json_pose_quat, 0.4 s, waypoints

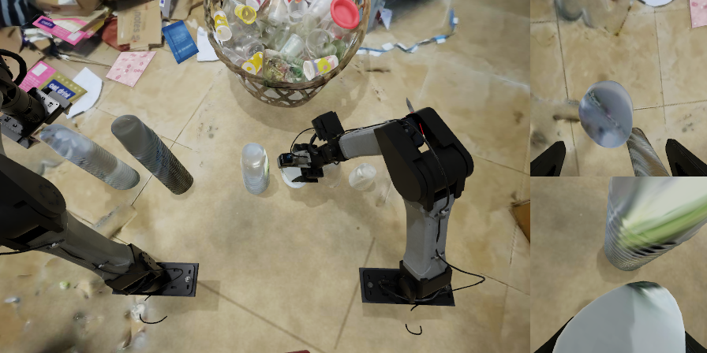R 335 -45 144, 1 64 -77, 97 18 16, 73. L 346 569 382, 22 32 -92, 86 -51 3, 92. Camera -10 -7 920, 38 6 -92, 3 -100 -5
{"right": {"position": [0.335, -0.045, 0.144], "rotation": [0.205, -0.582, -0.739, -0.270], "gripper": 0.073}, "left": {"position": [0.346, 0.569, 0.382], "rotation": [0.086, -0.850, -0.487, -0.181], "gripper": 0.092}}

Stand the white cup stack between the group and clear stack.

{"right": {"position": [0.332, -0.041, 0.149], "rotation": [0.228, -0.572, -0.736, -0.280], "gripper": 0.067}, "left": {"position": [0.342, 0.573, 0.382], "rotation": [0.091, -0.847, -0.491, -0.181]}}
